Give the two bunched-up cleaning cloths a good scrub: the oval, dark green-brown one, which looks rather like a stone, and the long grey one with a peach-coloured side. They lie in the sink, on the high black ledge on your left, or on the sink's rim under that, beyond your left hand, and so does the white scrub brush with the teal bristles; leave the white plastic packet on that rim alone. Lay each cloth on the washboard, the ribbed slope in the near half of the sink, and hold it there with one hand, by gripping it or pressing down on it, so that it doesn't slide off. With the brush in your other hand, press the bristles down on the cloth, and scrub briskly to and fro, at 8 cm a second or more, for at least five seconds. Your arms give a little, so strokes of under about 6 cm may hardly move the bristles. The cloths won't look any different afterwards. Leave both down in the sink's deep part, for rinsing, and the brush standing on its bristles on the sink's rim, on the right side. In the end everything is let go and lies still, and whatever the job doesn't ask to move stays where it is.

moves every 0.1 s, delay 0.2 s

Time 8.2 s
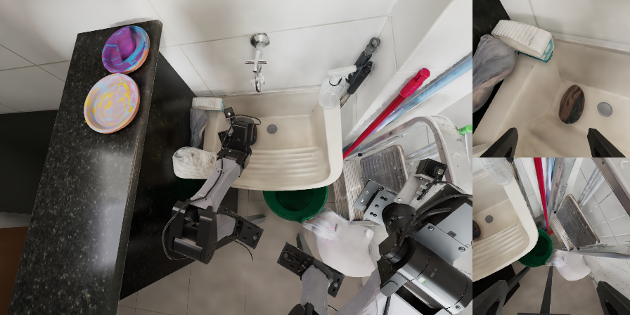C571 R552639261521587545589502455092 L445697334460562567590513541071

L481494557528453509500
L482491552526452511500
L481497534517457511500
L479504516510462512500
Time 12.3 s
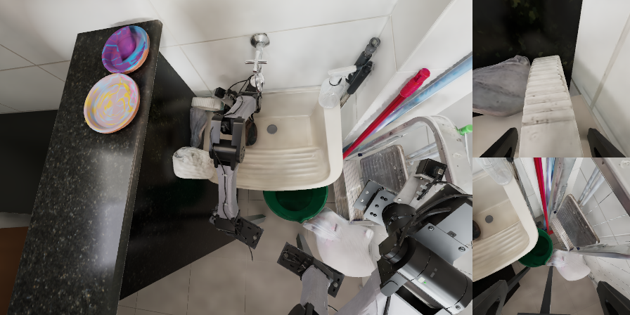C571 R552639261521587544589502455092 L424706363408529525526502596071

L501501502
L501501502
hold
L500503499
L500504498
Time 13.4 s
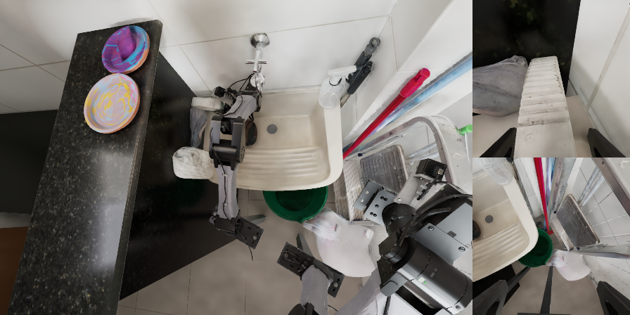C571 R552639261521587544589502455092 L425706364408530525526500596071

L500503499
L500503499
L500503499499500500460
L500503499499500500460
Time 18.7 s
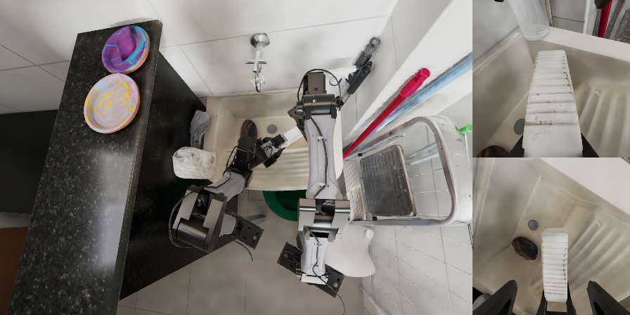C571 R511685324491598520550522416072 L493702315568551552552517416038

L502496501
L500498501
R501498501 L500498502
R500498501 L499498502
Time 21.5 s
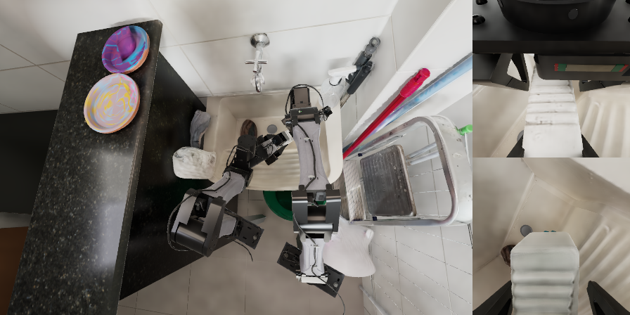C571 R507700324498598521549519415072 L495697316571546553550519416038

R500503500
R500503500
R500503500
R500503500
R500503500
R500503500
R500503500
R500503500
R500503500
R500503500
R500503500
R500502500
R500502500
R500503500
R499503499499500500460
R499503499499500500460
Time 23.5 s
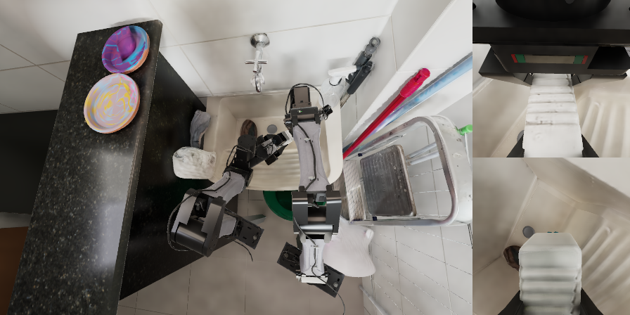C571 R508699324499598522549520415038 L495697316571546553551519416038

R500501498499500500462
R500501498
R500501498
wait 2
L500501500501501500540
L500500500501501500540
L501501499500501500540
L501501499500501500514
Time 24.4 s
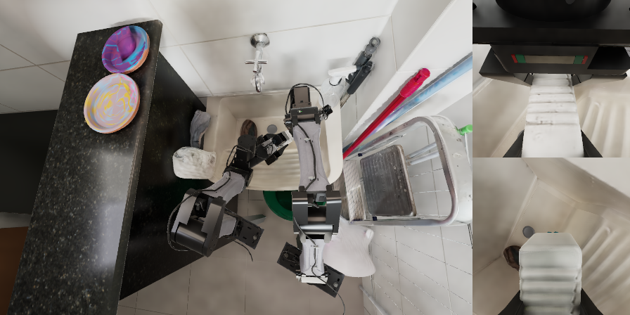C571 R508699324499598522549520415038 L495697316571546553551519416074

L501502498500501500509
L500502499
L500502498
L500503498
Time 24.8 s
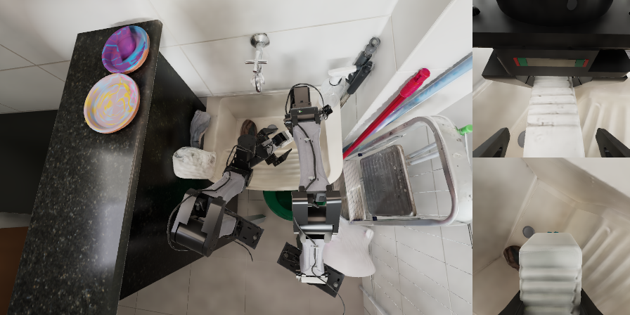C571 R508699324499598522549520415038 L495697317571546553551519416087

L501503498
L501503498
L500503498
L492498492
L484493486
L470491482495496502500
L458496479491492503500
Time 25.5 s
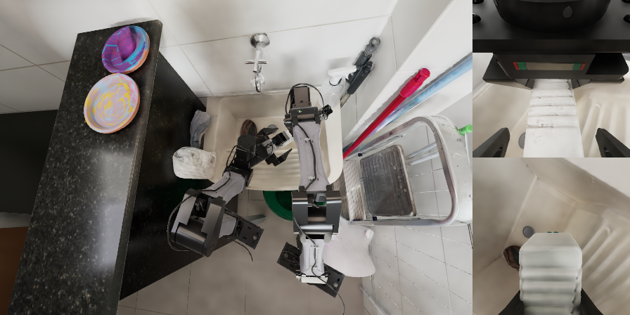C571 R508699324499598522549520415038 L494694316572544554550521416087

R508499496501494501490 L454517488480483506500
R517497492503487501490 L454537496470475508500
R528493483505475502490 L455550505463469510500
R541481481510466503490 L451546515462463510500
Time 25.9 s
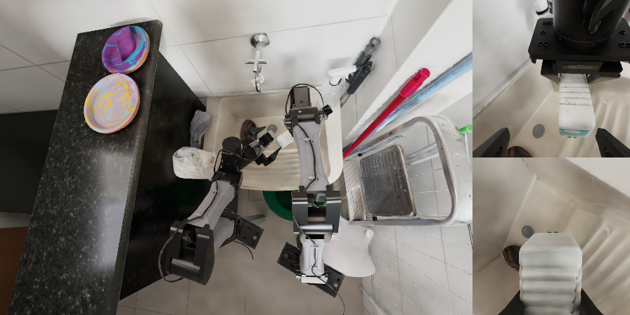C571 R508702322498598519553517417038 L483690315564547560559519422087

R540464481515459505490 L449547521464460510500
R532454482517454506490 L448552520465458510500
R517456476514451507490 L450564517468461510500
R507463466510449507490 L451569518471463509500
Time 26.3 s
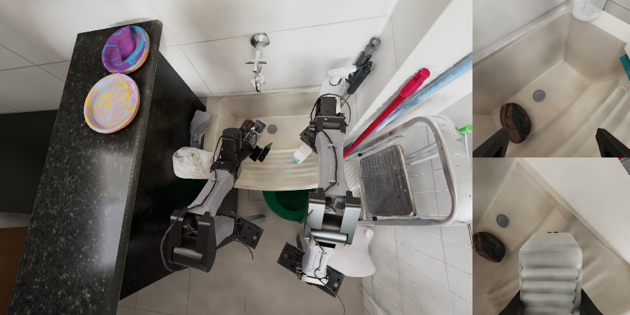C571 R524702312489598516573519435038 L472701323541570558580503440087

R500471460505453507490 L453574520474464508500
R497474460504459506490 L456574522477465508500
R496475468504467506490 L462563521482469507500
R495475474504474505490 L467552519486473506500
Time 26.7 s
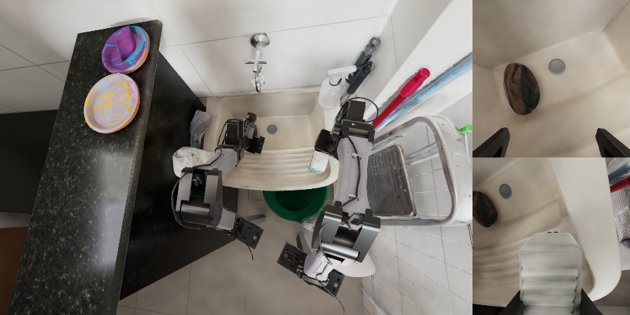C571 R529698303478597512592525471038 L461724330519587545594496467088

R495476481505481505490 L472537514490478506500
R495477486505486504490 L476530510492482505500
R495477491506491504490 L480523502492486505500
R494477494506495503490 L482520497492488504500
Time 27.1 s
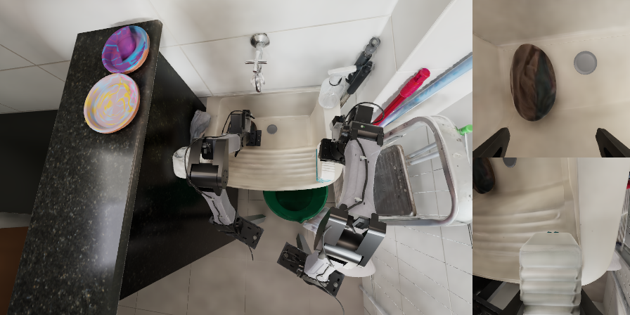C571 R529697298474596505596527490038 L455737337509592538599497485088

R495478496505497503490 L484516493493490504500
R495479496505498503490 L485513490493492504500
R495479496505498503490 L486512487493493504500
R495479497505499503490 L487512487493494504500
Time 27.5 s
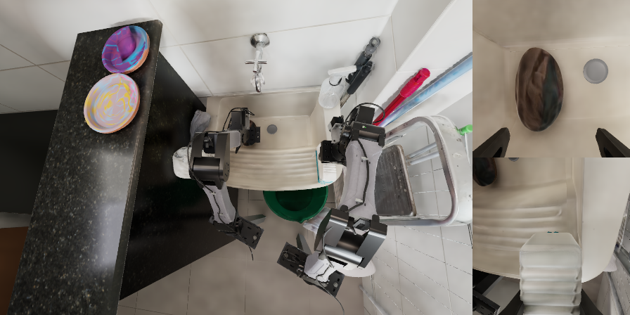C571 R529696297473596505596527493038 L454739340507592538599497490088

R496482497505499503490 L487512487493494503500
R497488498503500502490 L487512487493494503500
R498497499 L489511488493495503500
R499503499 L493507491495497502500
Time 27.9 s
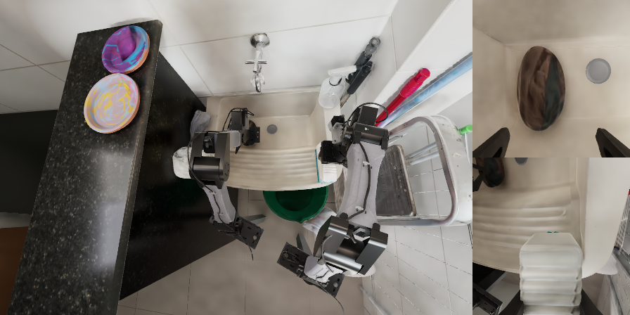C571 R528691296472595509596529496038 L453740339505593537600498492088

R499504500 L498503495497498501500
R500504500
R500503500
R500503500
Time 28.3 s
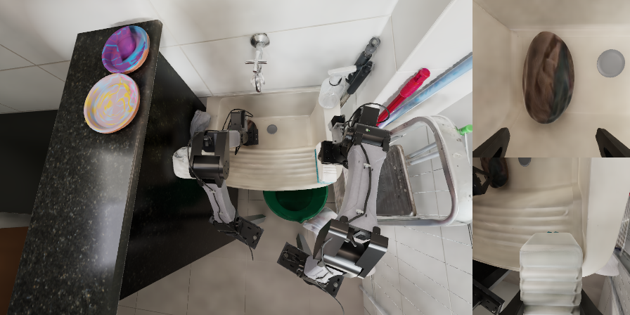C571 R528690296471595509595530496038 L451742337502595533600499496088

R500503501
R501502501
R501501502
R501501502
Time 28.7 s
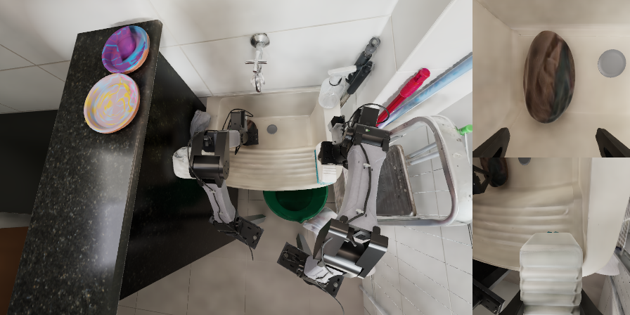C571 R528690296470595509595530496037 L451742337501595532600499497088

R501501502
R501501502
R501501502
R501501502
R501501501
R501501501
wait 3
L499509500502503500505
L497518501503505500505
L496533503503506500500
L495544503503506500500
L496542504503505500500
L498534510505504499500
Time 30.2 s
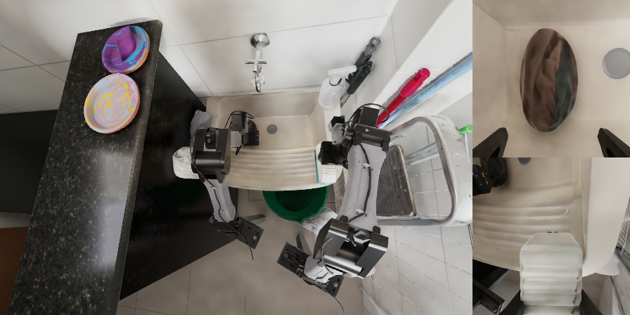C571 R528691296470595509595530496037 L450751336501595532600500494091

L501519517507504499500
L501510520508503499500
L500505516506502499500
L500505510504502499500
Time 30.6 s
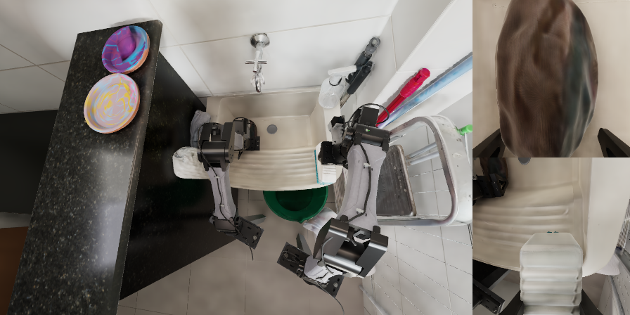C571 R528691296470595509595530496037 L449761336502595531600501492091

L500503506503502499500
L499502503502502499500
L499500503502502499500
L499500503502502499500
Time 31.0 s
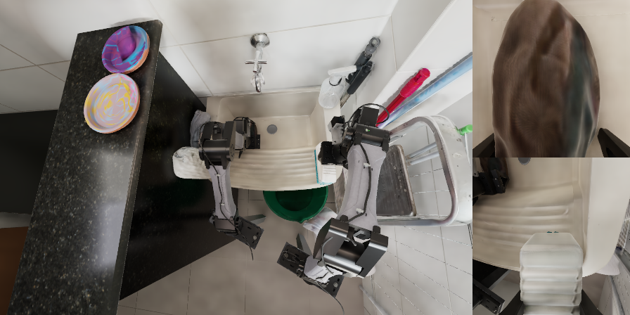C571 R528691296470595509595530496037 L450762339502594534600501492091

L499500502502502499500
L499500502
hold
hold
L500502498
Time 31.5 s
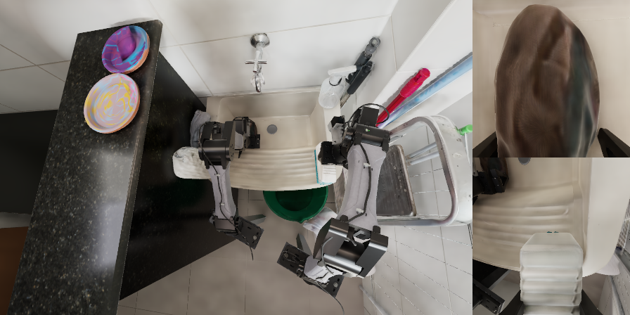C571 R528691296470595509595530496037 L449762340503593536600501491091

L501502497
L500502497
L500501497
L500501497
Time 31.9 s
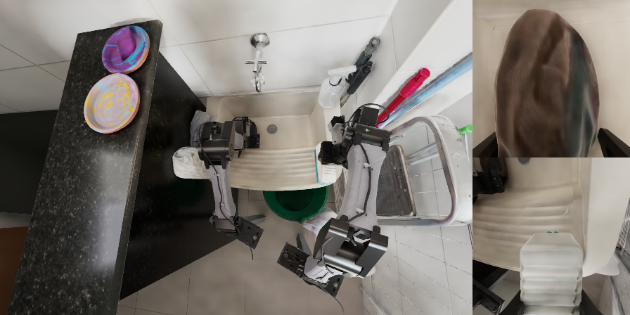C571 R528691296470595509595530496037 L449762340503593536600500490091

L500501497
L500501497
L500501497
L500501498
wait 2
L500500499500500500460
L500500499500500500460
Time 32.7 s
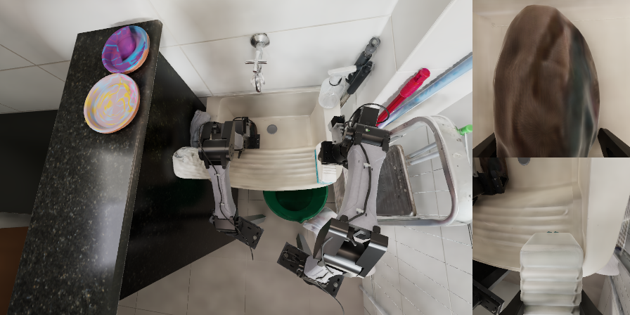C571 R528691296471595509595530496037 L449762339503593536600500490091

L500500499500500500460
L500500499499500500460
L499500498499500500460
L500500498499500500460
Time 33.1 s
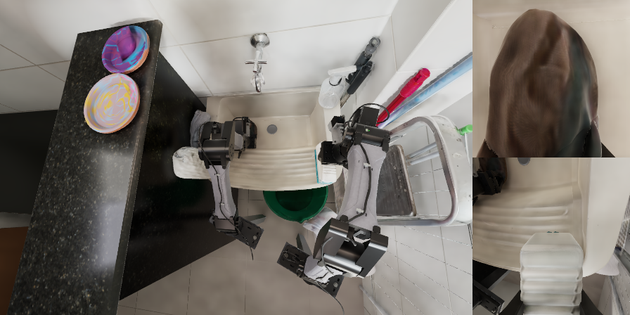C571 R528691296471595509595530496038 L449762340504593536600500490058

L500501499
L500501498
L500500499
hold
L500487498
L499473497
L500446495
L500421498
L503406505505500500490
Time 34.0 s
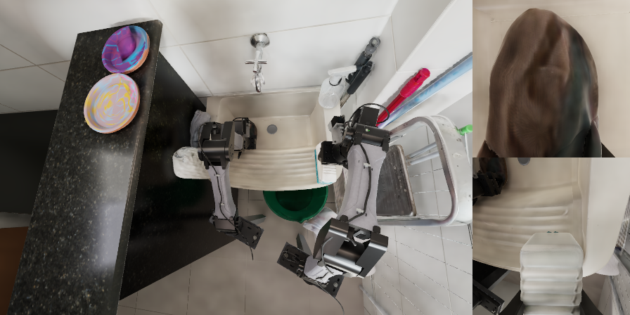C571 R528691296471595509595530496038 L449760335503595531600500490058

L506406505506500500490
L514424491503509496490
L521441479499518494490
L533459468498531490490
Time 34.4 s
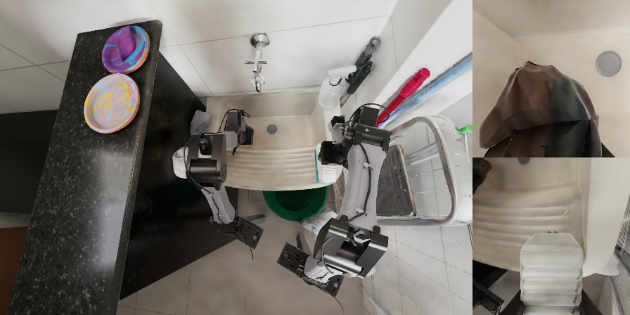C571 R528691296471595509595530496038 L449733337504593537600500490058

L543468465499540487490
L551473463500545484490
L555473465502548482490
L559471465504549481490
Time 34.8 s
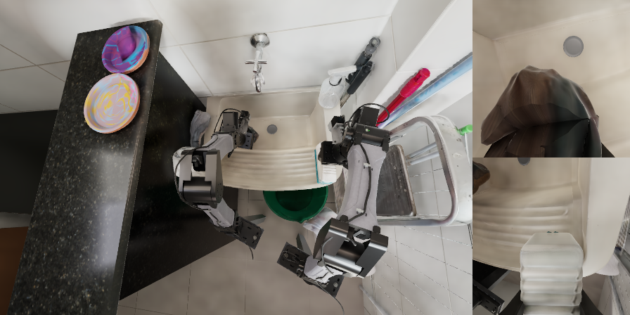C571 R528691296471595509595530496038 L458726326523594527592488462057

L561470463505551479490
L561469461505551479490
L560468461504550478490
R491501506498500499490 L559467462504550477490
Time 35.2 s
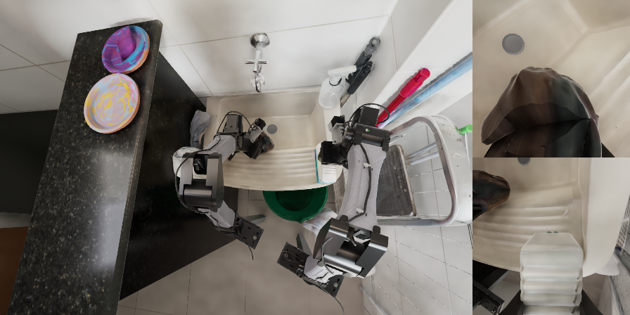C571 R528691296471595509595530496038 L472723315546588509563475427057

R482501511496500498490 L559467464503549476490
R467503519492501496490 L543483468503540474490
R450504522488501495490 L526498469501530471490
R450504518486502495490 L506508476500517472490
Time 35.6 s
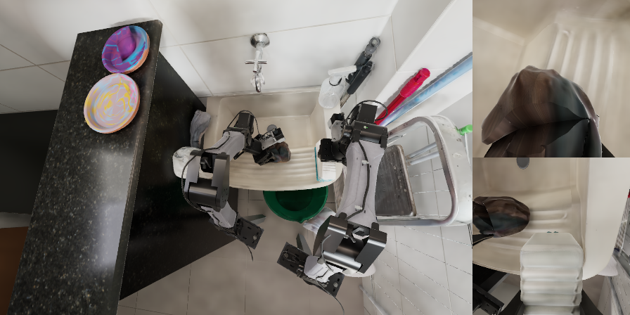C571 R525691301473596509596527496038 L488718306560579486518470406057

R457504510485504496490 L493512483500507474490
R473504499485505496490 L490508488500502478490
R483503494486506496490 L494503493502501481490
R490502489488505497490 L500498496503501486490
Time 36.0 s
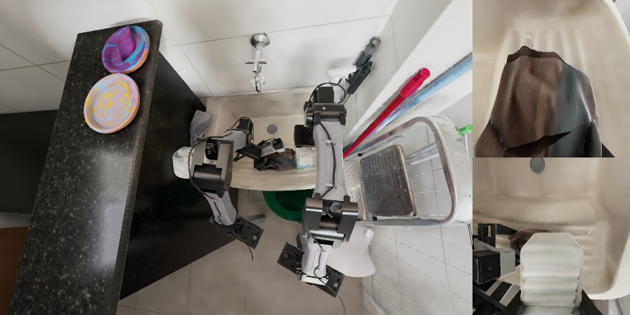C571 R508692311477597502597523497038 L485724299573564478502466406057

R492502488489504498490 L500500495502501490490
R493502487491502498490 L500500494501501494490
R494502487492501499490 L501500495500501496490
R496502487493501499490 L501500494
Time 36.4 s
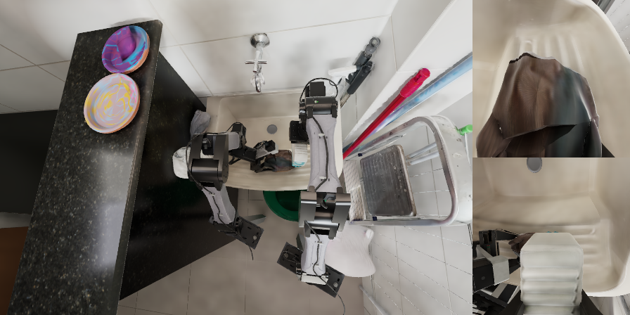C571 R507692312479598498597521492038 L485724300580557480498469405057

R497502487493501499490 L501501494
R497502489494500499490 L501501495
R497502489494500499490 L501501495
R497502490495500500490 L501501495
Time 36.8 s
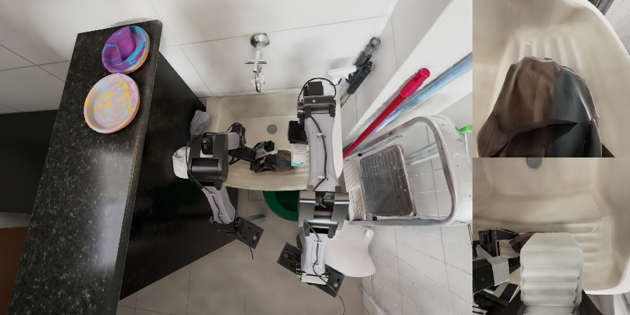C571 R507692311479598497598520491038 L485724300580556480498470405057

R498501493496500500490 L501501495
R499500496 L501501495
R500501498 L501501495
L500501495
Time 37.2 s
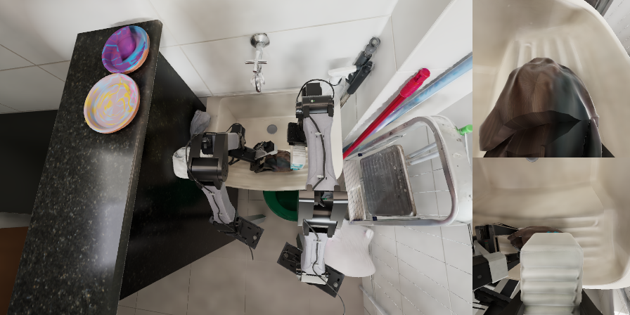C571 R506692309480598492598519490038 L485724300581555480497471404057

L500501496
L500500496
L500500496
L499500496
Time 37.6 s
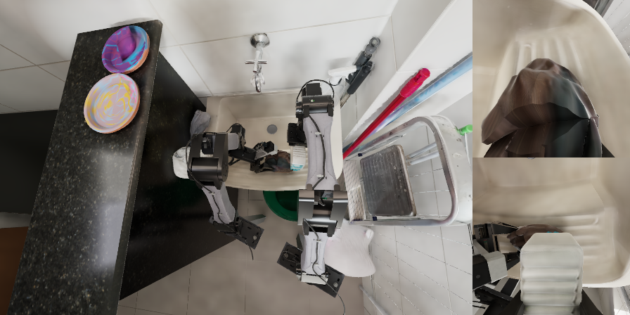C571 R506692309480598492598519490038 L485724300581555480497471404057

L499500497
R493506501 L499500497
R486511501 L499500497
R476523501 L499500497
R470534501 L499500497
R478534501 L499500497
R488529504505502500490 L499500497
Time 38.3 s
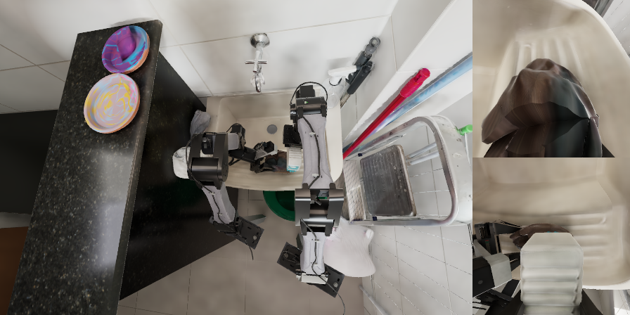C571 R501696307480597489598519491038 L485724300581555480497471404057

R498520507506502501490 L499500497
R502513508507503501490 L499501497
R502506509507502501490 L499500497
R502504507506502501490 L499500497
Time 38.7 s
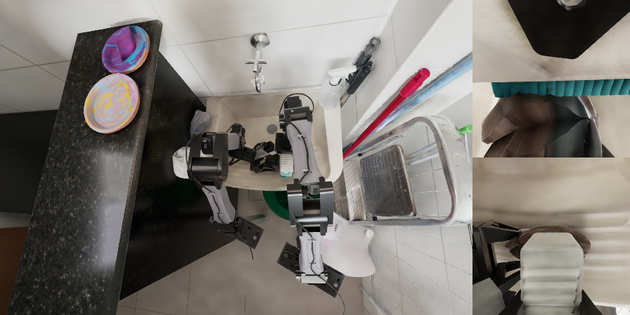C571 R496706305481597487598518492038 L485724300581555480497471404057

R501502506505501501490 L500500497
R501501505505501501490 L500500498
R501501505505501501490 L499500498
R501501505505501501490
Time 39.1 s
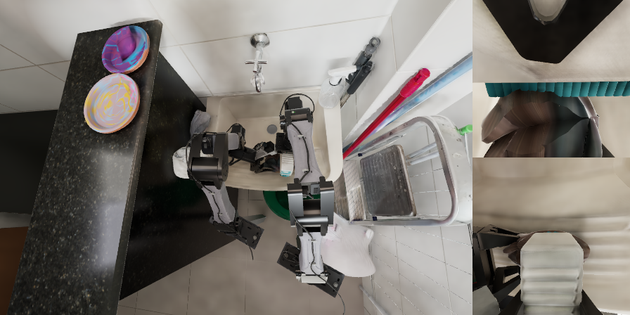C571 R496707306481597488598518491038 L485724299581555480497470405057

R501501505505501501490 L499500498
R501501505504501501490 L500500498
R501500505504501501490 L500500497
R500500505504501501490 L499500498
R501500505504501501490 L499500498
R501503514504501501490
R501506523503501501490 L500500497
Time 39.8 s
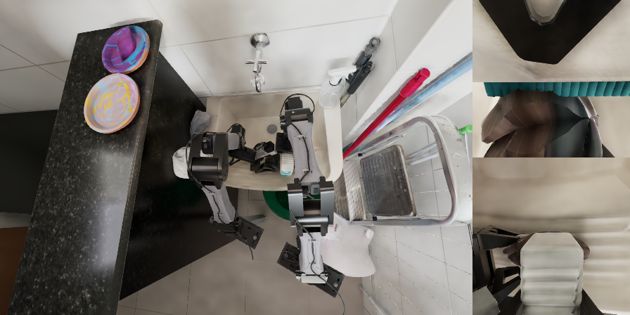C571 R496707306481597489598518491039 L485724299581555480497470405057

R501509535503501501490 L499500498
R502513544
R501503502
R500492457497501500490 L500500498
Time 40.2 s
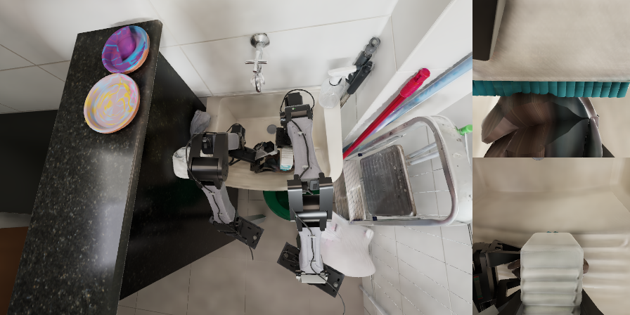C571 R496709317480598495598519492039 L485724299581555480497470405057

R500484435495500500490 L500500498
R498482436495500500490
R496485453
R495486457
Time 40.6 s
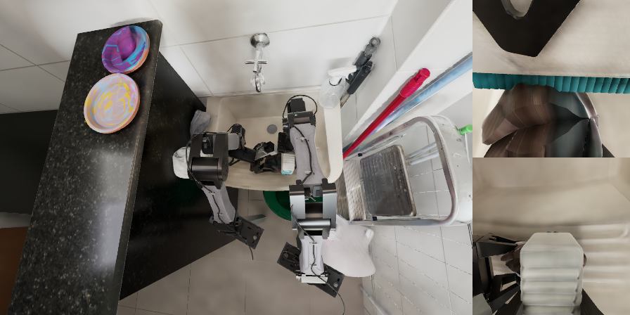C571 R498707303480598492598519490039 L485724299581555480497469405057

R496495493
R498505531
R499511550
R501515551
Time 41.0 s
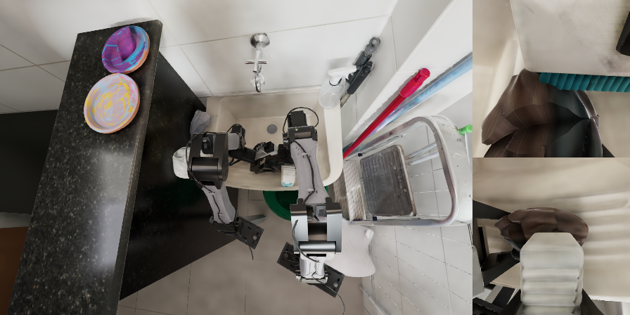C571 R497705299480598494598519490039 L485724299581555480497469405057

R502512535496499500490
R502510531495499500490
R500500493496499500490
R498491452495498500490
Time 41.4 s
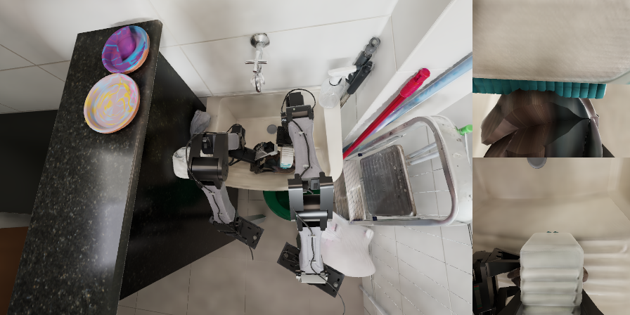C571 R497710318480598497598519490039 L485724299581555480497469405057

R498484432495498501490
R497482435495498500490
R495485451
R494486456
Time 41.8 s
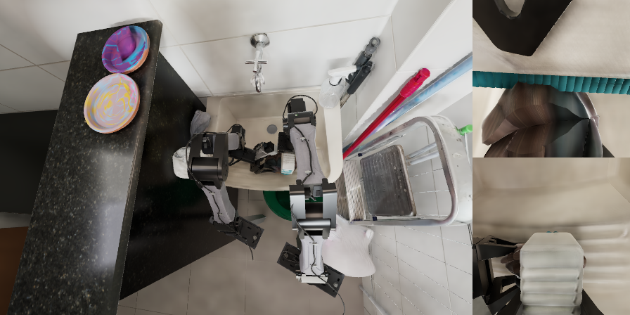C571 R498708305480598494598519489039 L485724299581555479497469405057

R496495492
R498505530
R500512550
R501515551
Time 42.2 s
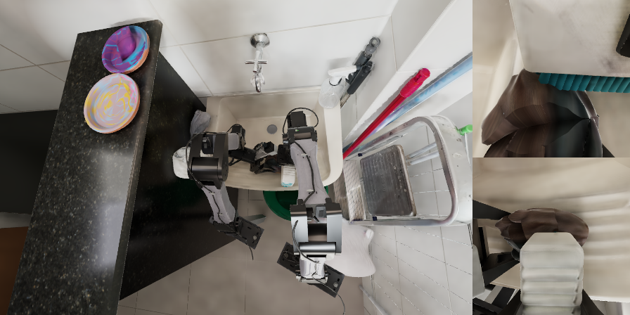C571 R497705299480598494598519490039 L485724299581555479497469405057

R502513536496499500490
R502510532495499500490
R500501493495499501490
R498492452495498501490
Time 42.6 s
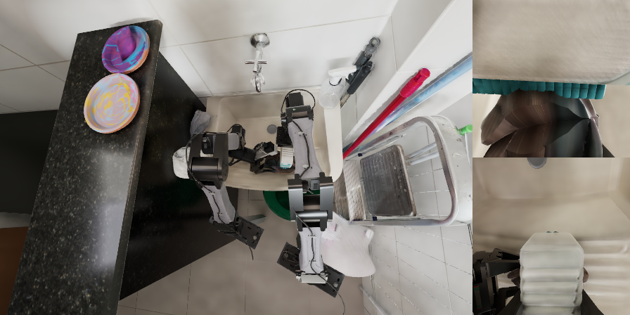C571 R496710318480598497598519490039 L485724299581555479497469405057

R498485431495498501490
R497483433495498500490
R495486450497498500490
R494487456
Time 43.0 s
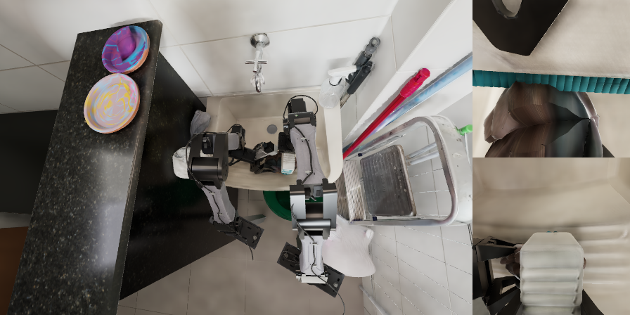C571 R498707303480598493598519489039 L485724299581555479497469405057

R495496492
R497505529
R498511548
R500514549
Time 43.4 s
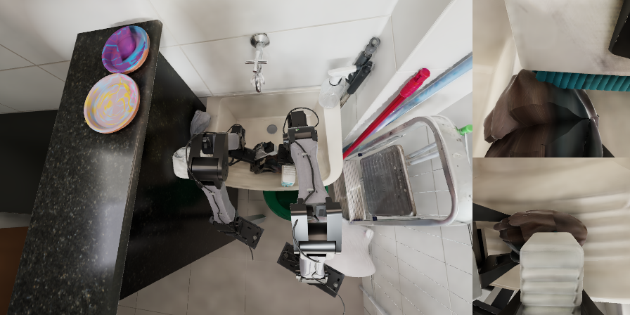C571 R497705298481598494598519490039 L485724299581555479497469405057

R501513535496499501490
R502510531496499501490
R499500493496499501490
R497491453495498501490
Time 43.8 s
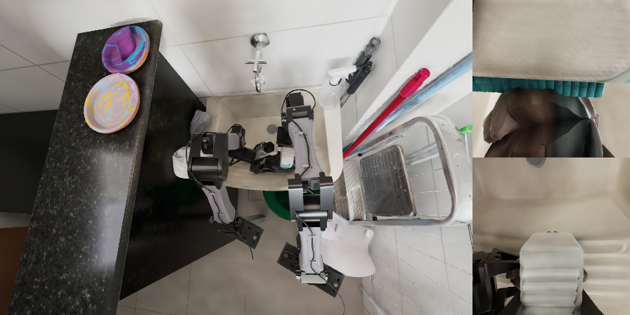C571 R497710318481598497598519490039 L485724299581555479497469405057

R496485433495498501490
R496483435494498501490
R494486450497498501490
R493486455
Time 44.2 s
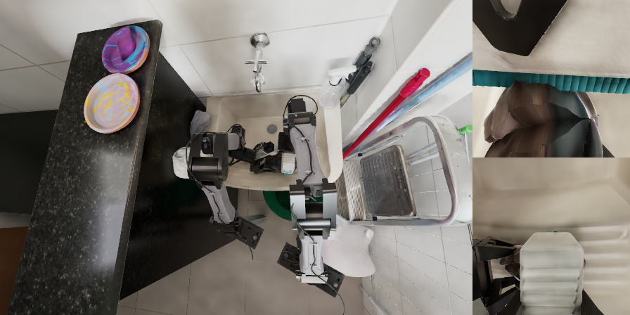C571 R498708306481598494598519489039 L485724299581555479497469405057

R495495491
R496505528
R497507534
R498507521
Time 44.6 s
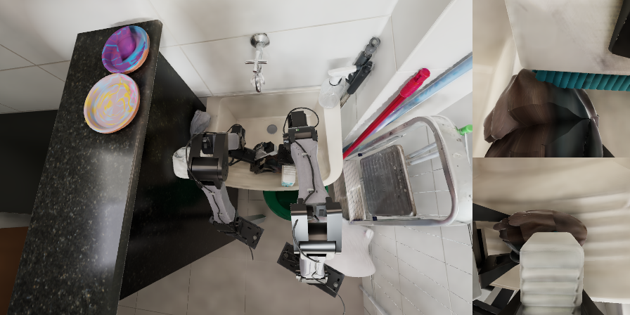C571 R497705299481598494598519490039 L485724299581555479497468405057

R499501497496499501490
R499498495497499501490
R499498495497499501490
R499497495497499501490
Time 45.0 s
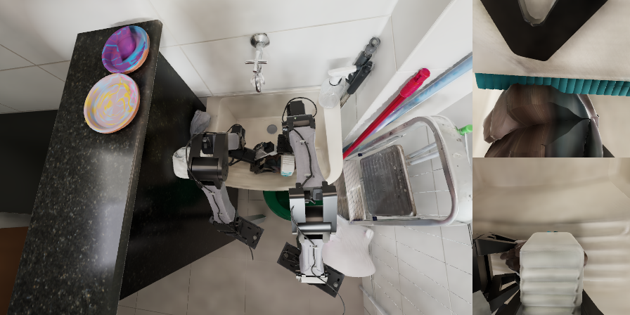C571 R497708306481598495598519490039 L485724299581555479497468405057

R499498495497499501490
R498498496
R498500498
hold
R498501502
